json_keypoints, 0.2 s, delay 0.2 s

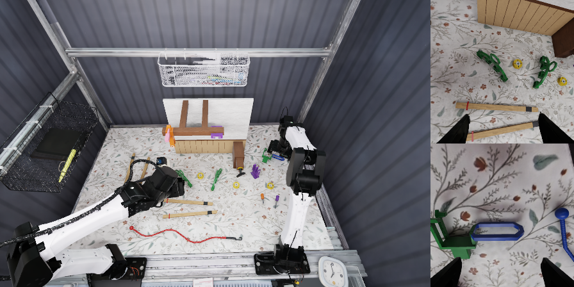R 466 -396 60, 15 -10 -98, -46 -89 2, 85. L 261 104 173, 65 -19 -73, -2 -97 23, 72. Camera -131 -53 891, 64 -2 -77, -2 -100 0
{"right": {"points": [448.3, -384.2, 177.9, 489.9, -349.3, 58.8, 441.7, -442.0, 60.7]}, "left": {"points": [183.1, 126.3, 261.3, 260.5, 58.9, 183.9, 262.3, 148.5, 162.5]}}

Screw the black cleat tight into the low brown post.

{"right": {"points": [397.6, -365.3, 225.2, 439.6, -326.1, 107.6, 402.6, -423.5, 108.1]}, "left": {"points": [152.9, 9.5, 215.2, 264.0, -49.2, 188.2, 257.4, 30.4, 143.4]}}
